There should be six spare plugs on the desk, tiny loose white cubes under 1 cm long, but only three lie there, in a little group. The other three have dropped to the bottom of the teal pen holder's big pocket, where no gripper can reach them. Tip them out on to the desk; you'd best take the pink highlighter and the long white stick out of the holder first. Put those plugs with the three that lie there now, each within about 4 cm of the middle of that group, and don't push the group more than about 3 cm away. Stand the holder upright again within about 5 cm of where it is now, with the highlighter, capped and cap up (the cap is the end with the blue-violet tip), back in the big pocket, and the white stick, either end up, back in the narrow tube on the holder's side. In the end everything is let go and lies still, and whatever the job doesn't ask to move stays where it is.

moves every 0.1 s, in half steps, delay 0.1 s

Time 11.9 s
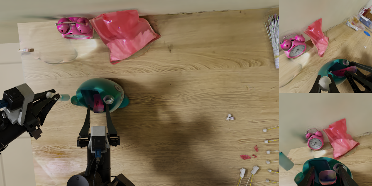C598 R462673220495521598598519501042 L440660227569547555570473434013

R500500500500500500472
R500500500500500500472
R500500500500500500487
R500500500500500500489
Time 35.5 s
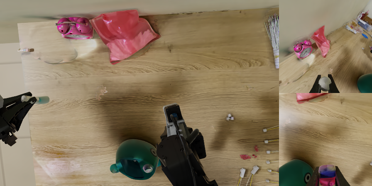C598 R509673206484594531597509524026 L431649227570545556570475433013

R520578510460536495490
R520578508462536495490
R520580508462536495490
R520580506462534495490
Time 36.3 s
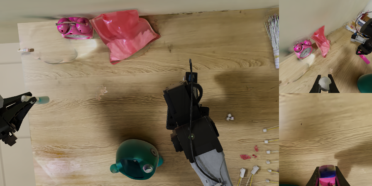C598 R518698210500600497600500493026 L431649227570545556570475433013

R492528491494506503490
R495526483492506501490
R497524482492504501490
R497522482492504501490
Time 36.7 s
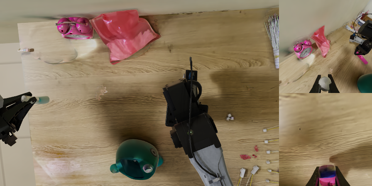C598 R517700211499600498600501491026 L431649227570545556570475433013

R496522480490504502490
R498522480490504502490
R499520482492504501529
R499514486494502501529
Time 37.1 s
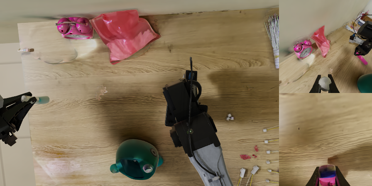C598 R517701210498600496599501490031 L431649227570545556570475433013

R499506492498500500518
R497502496
hold
hold
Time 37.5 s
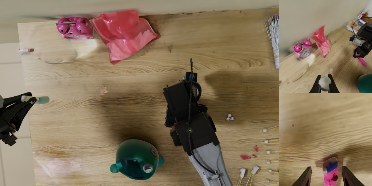C598 R517703209498600494599502489054 L431649227570545556570475433013

R500468500508498500500
R500436498515496501500
R500420490528488509500
R497400486540480517500
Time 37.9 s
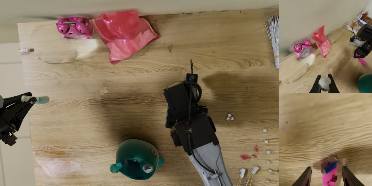C598 R518703208498600494599502489054 L431649227570545556570475433013

R496406478545470522506
R494426471541464523506
R496448460537460522506
R496458456535458522500
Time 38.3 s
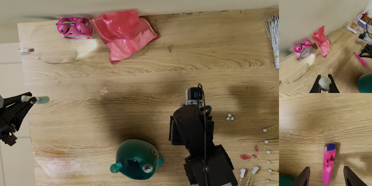C598 R518694205486598516599514501061 L431649227570545556570475433013

R494456460535458522500
R495452462537458523500
R495452464537458523506
R497454464537460523506
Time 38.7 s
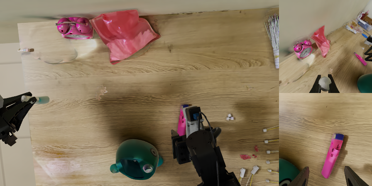C598 R518692198470591529595524522064 L431649227570545556570475433013

R491454465537458523506
R489456463539458523500
R485456464539458525500
R485458462539458525500
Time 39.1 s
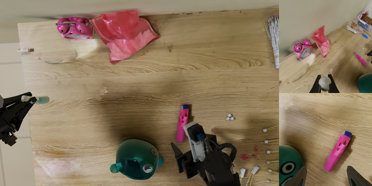C598 R517690193454580538586529543071 L431649227570545556570475433013

R480458461539458523506
R478458459539458523506
R476458462539458525506
R476458462539460525500
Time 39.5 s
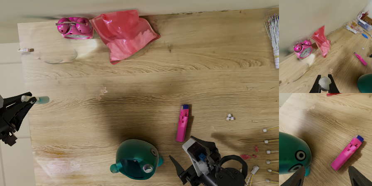C598 R515687188437566541572530562078 L431649227570545556570475433013

R474460460539458525500
R472460459539458525500
R472462459539458525506
R471464455537460523506
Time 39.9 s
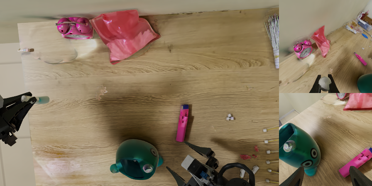C598 R512684183422548540556525579081 L431649227570545556570475433013

R471470455535460524505
R473478454533460522500
R475484452530460521505
R475484454528462521500
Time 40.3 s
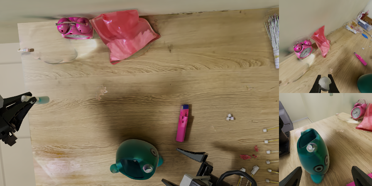C598 R507679179410529533537512592089 L431649227570545556570475433013

R483488465519472515500
R483500473510480508500
R481500483507486505500
R480502492505490503500
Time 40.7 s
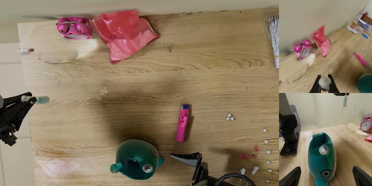C598 R504678175405518524525504597091 L431649227570545556570475433013

R478502492503492504500
R477498496505494503500
R477498496503494504500
R480498500
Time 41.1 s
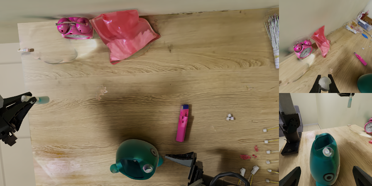C598 R501679174403516520521502598091 L431649227570545556570475433013

R487496505
R491492508
R494488509
R494488509506502501500
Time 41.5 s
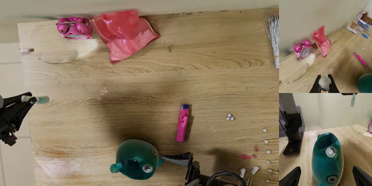C598 R500680173403516518519504598091 L431649227570545556570475433013

R494488509506502501500
R494488509506502501500
R494488509506502501500
R496488509506500501500
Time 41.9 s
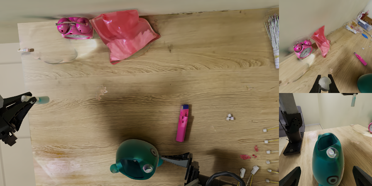C598 R499680173403516518519503598091 L431649227570545556570475433013

R498488509
R499492504
R500496502
hold
